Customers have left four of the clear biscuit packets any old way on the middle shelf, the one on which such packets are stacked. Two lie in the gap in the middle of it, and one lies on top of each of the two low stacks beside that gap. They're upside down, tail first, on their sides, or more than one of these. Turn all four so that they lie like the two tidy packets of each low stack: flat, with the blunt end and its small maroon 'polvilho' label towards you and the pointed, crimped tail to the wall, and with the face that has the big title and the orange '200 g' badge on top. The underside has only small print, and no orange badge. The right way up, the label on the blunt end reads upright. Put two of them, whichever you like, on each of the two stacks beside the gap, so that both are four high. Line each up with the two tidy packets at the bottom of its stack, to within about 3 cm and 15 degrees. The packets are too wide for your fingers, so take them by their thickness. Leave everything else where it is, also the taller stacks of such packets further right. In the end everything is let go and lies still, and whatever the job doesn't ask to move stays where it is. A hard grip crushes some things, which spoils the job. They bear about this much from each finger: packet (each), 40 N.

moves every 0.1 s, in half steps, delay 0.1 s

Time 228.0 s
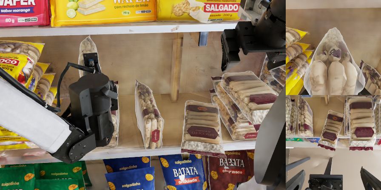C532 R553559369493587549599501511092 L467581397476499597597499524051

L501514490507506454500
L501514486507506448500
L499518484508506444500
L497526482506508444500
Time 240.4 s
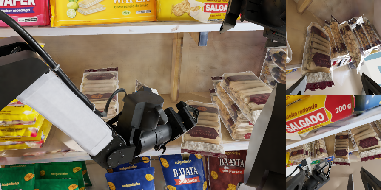C532 R551545376486569571595529491092 L528602383565527571556420479090

L553500510482518475500
L558502506480522473500
L568500509478526468500
L583498512474528464500
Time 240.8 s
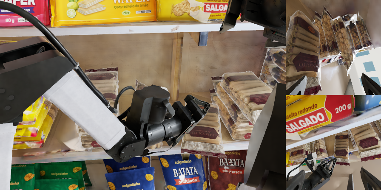C532 R551545376486569571595529491092 L537600387575520563541411481090

L586502506472530464500
L561504494478524474500
L553504491478522476500
L551502491479520479500
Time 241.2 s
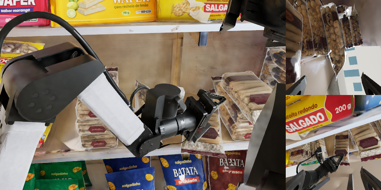C532 R551545376486569571595529491092 L549600389585512552522404486090

L552502495481518479500
L539508493483514485500
L533512492485512487500
L529510492487512489500
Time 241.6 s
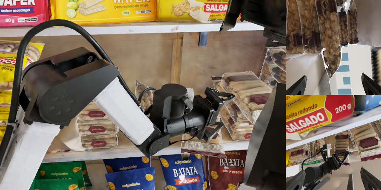C532 R551545376486569571595529491092 L556599390589506545511401492090

L529512492489512489500
L525514492489510491500
L522514493488508493500
L522514493490508493500
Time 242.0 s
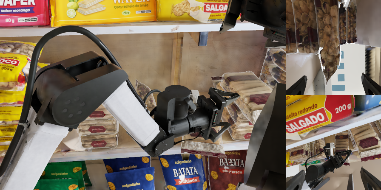C532 R551545376486569571595529491092 L560599390591502541504400495090

L522512493490508493500
L519514491492508495500
L513512489494506498500
L509510489496504500500
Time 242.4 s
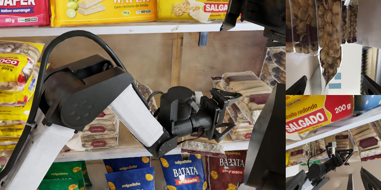C532 R551545376486569571595529491092 L562600391592500539500400498090

L507510490
L507510490
L507510490
L507508490
L505506492
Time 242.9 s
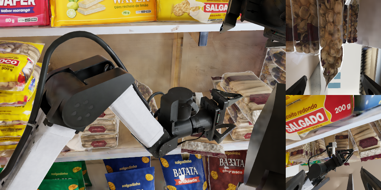C532 R551545376486569571595529491092 L563600391592500538500400499090

L502504496
L502502496
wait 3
L520500497
L538502497
L552504499
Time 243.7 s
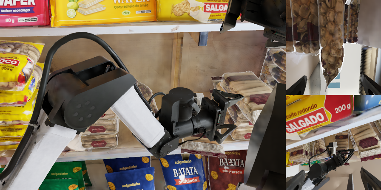C532 R551545376486569571595529491092 L564600391593499537500400499090

L556506506
L553504518
L548500525
L532500524500494500494
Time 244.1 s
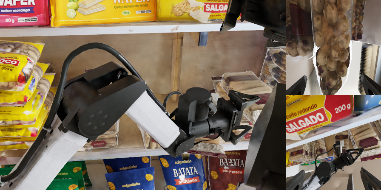C532 R551545376486569571595529491092 L575601390594500534500400500090

L519500517500494500494
L507504513498494500487
L501506510498494502487
L499506508498494502487
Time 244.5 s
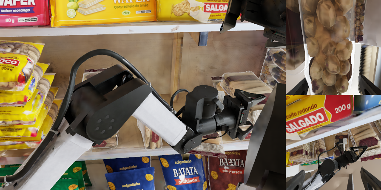C532 R551545376486569571595529491092 L578600392594499535499400499078

L499506508498494502487
L499506508498494502487
L497506508498494502487
L498500506500496500487
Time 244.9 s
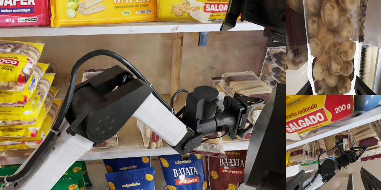C532 R551545376486569571595529491092 L578601392594500535500400500058

L498496506500496500487
L498496504500498500487
L498494504502498498487
L498494504502498498494
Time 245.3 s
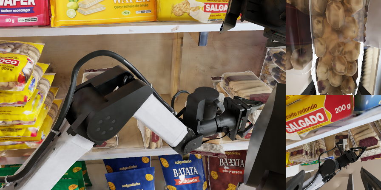C532 R551545376486569571595529491092 L578602393593501536500400501050

L498494504500498500494
L498476502502498498494
L498456502502498498504
L496432500
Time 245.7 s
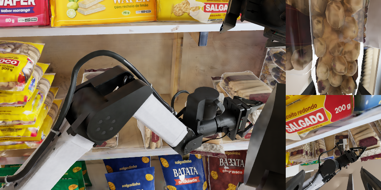C532 R551545376486569571595529491092 L578602393593501537501400501050

L494408496
L492386493502500494500
L492368493505500490500
L495376492509502487500
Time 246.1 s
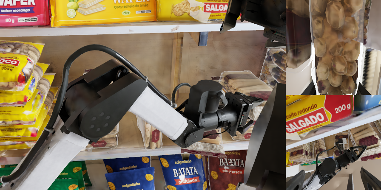C532 R551545376486569571595529491092 L578599393592508538506400504050

L497384492511502485500
L499396492513504485500
L499404492511504485500
L499404492513504485500
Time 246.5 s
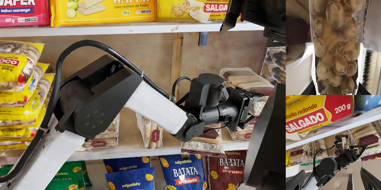C532 R551545376486569571595529491092 L578596393592508538507400506050

L499404492513504485500
L499410492513504487500
L499430492511504489500
L500466494506502494500
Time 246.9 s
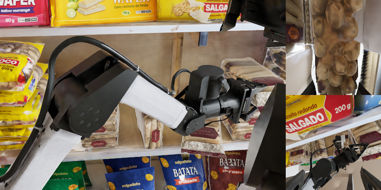C532 R551545376486569571595529491092 L578586393592502539501400502050

L500502496
L502522496
L502522496
L502522496
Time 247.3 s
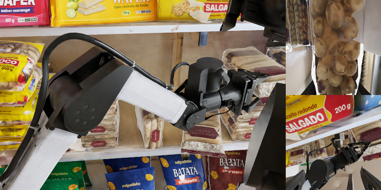C532 R551545376486569571595529491092 L577581393592498538498400500050

L502522498
L502522498
L502520498
L502520498
L500520500
L500520500
L500520500
L500518500
L500518500
L500516500
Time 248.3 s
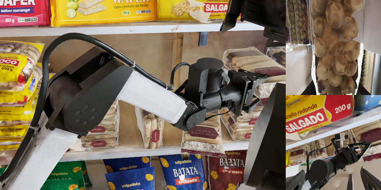C532 R551545376486569571595529491092 L578582393593498538499400499050

L500514502
L502510502
L502506500
hold
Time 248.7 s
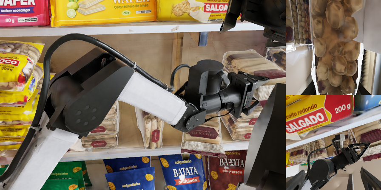C532 R551545376486569571595529491092 L578584393593500538500400500050

hold
hold
L487502489512504507500
L473508478525508516500
L458508469537512520500
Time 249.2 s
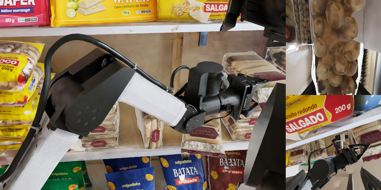C532 R551545376486569571595529491092 L577587392593502537503400499050

L448478464547514519500
L444442462553518514500
L444422466559518510500
L440426470559518510500
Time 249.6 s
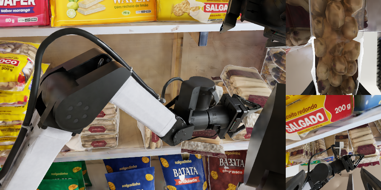C532 R551545376486569571595529491092 L571597383595514529519403483050

L435446476559516512500
L433460476557514516500
L433468476557514516500
L433466476557514516500
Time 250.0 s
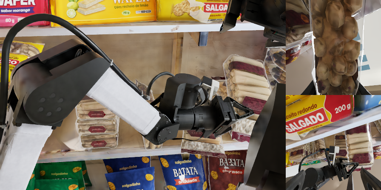C532 R551545376486569571595529491092 L562597377596517523526413458050

L433464478559516514500
L429464479559516514500
L429466481559514514500
L427466483559514514500
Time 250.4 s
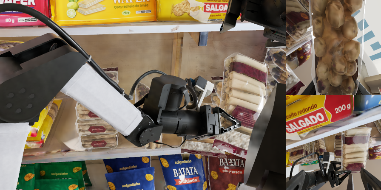C532 R551545376486569571595529491092 L552598371595524518530430436050

L425466487559514514500
L418464493559512512500
L414462496559512512500
L410460502557510512500
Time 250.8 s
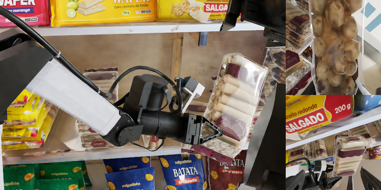C532 R551545376486569571595529491092 L540599368594530518531452418050

L407458506557508510500
L431460507546506505500
L431458509544506505500
L425460511544504507500
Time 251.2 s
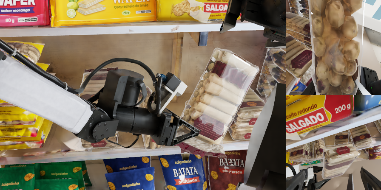C532 R551545376486569571595529491092 L528596368592532522530475408050

L429462511538504505500
L431452513542502503500
L427450511544504503500
L433456508536502502500
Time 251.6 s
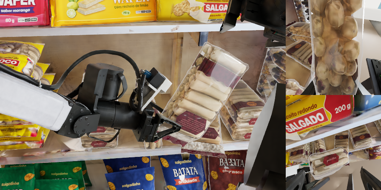C532 R551545376486569571595529491092 L517593370591532527530495405050

L435448510540502503500
L431446511542500505500
L441454508534500502500
L439448510538500503500
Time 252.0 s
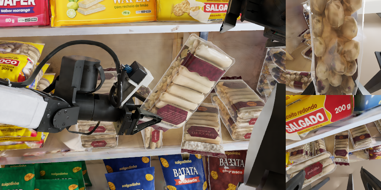C532 R551545376486569571595529491092 L506587372589529534531515406050

L435448510540500505500
L443458506532498504500
L444450504538498505500
L438452504540498507500
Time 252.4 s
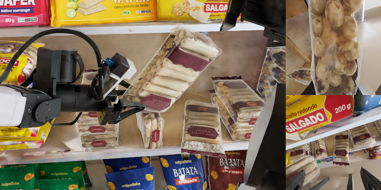C532 R551545376486569571595529491092 L498580375588525541532534411050

L450462505530498504500
L450460501534498506500
L444460498536498508500
R482506493495500514500 L432454499543494511500
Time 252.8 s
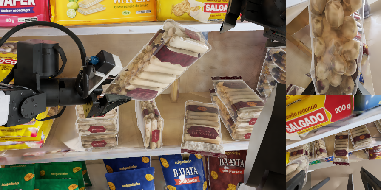C532 R551545376486569571595529491092 L489575377586520547532551420050

R465512488490500527500 L430456497547494511500
R445516482485500541500 L430476493547494515500
R433518480483498549500 L430492493545494519500
R427520477478498553500 L432500491543494521500
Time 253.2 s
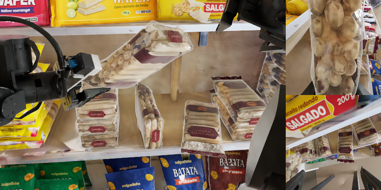C532 R547546374480570569592538489092 L477569378581514557531572438050

R425522477476498555500 L437500490543494521500
R425520477474498556500 L459498487529498514500
R427518475472498556500 L483498487516502507500
R427514475472498556500 L495496490
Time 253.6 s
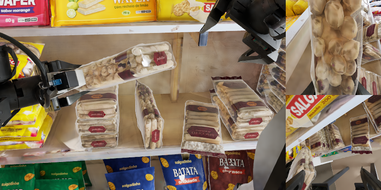C532 R537548371463569562581557485092 L468570378578510562524586456050

R428512473472496556500 L494498494
R430510473470496556500 L494498496496498496500
R430508473470496556500 L494498496496498494500
R432506473470496556500 L494498496494498494500
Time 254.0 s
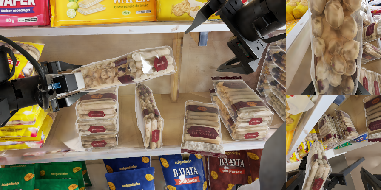C532 R528549368446565554565573478092 L468569378578509562522588459050

R438504474470496554500 L496500498494498496500
R453502479477496541500 L498500500494500496500
R457500481478496537500
R461500483480494535500
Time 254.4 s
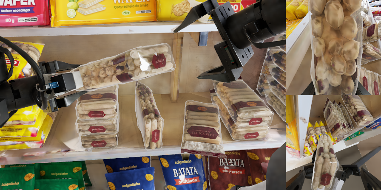C532 R520550365433557547548582470092 L468569377578508562524587458050

R463502484478494535500
R469502486482494529500
R469500486482494527500
R471502486482494527500
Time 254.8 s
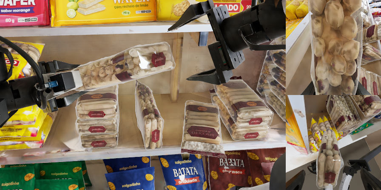C532 R516549364425551543537586464092 L468569377578508562525587457050

R471502486480494529500
R471504486480494529500
R477502486484494523500
R483502487487494517500
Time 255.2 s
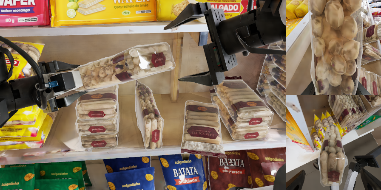C532 R513549363420545540529587460092 L468569377578508562525587457050

R487504489491494511500
R490506493491496507500
R490506493493496508500
R492506493494496506500
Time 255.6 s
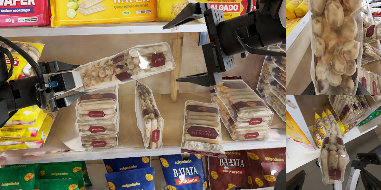C532 R512549362418543539525587458092 L468569377578509562525587456050

R492504495496496506500
R494504496
R498504498
hold
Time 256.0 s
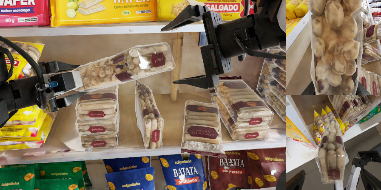C532 R511549361417541536524587456092 L468569377578509562525587456050

hold
hold
hold
R486500497502502496500
R470500494502504494500
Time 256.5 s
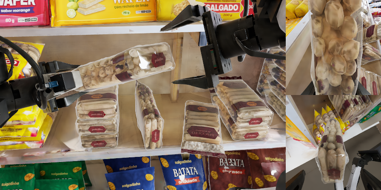C532 R511549361416541536524587458092 L468569377578509562525587456050

R462510495496506494500
R467524508486514495500
R472532522484518495500
R476538532482520495500
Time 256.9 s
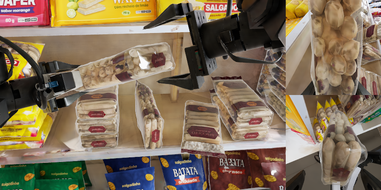C532 R503548359414539534527590465092 L468569377578509562525587457050

R486530529486520495494
R496522524490518497494
R503514518494514498487
R505510514496512498487
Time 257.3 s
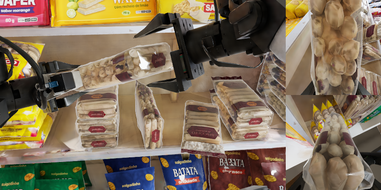C532 R499552362416541535526588459084 L468569377578509562525587457050

R503504512498508496487
R503504510498508496487
R503502510498506498487
R505500508500506498487
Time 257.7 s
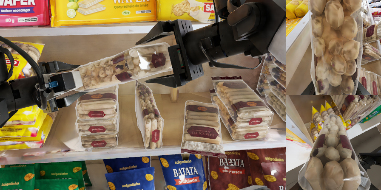C532 R499553362417542536526587458064 L468569377578509562525587457050

R504500506500506498487
R504498506500504498487
R502498504500504498487
R502496502502502500494
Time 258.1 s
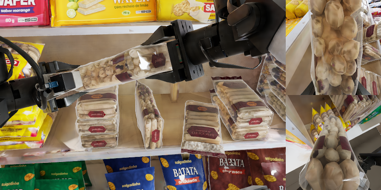C532 R500553363417542537525587457051 L468569377578509562525587457050

R502496502502502500494
R502496502502502500494 L500498500500498500540
R502498502502502500504 L500498500500498500540
L500498500500498500524
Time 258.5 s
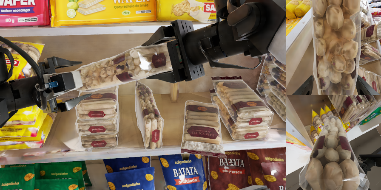C532 R500554364419544539525586456051 L468569377578509562525587456078

R496494496
R494494494
R494494494502494502500
R494494494
R496494494 L483500489
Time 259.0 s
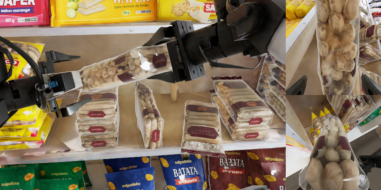C532 R501554364420544540526586456051 L468569377578508562525587457090

R496494496 L466498476
R498496498 L449494460
R498496500 L447494446504508502500
R513506513504506502500 L451486449500498502500
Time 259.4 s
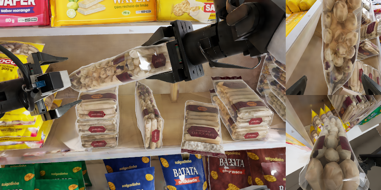C532 R500554364418543538526586456051 L460569374574510566529585455090

R526516528508512503500 L457470455498486500500
R541534541510518503500 L462462463500478502500
R551552545510522503500 L462468471498474502500
R549550541508518503500 L465480482496476502500
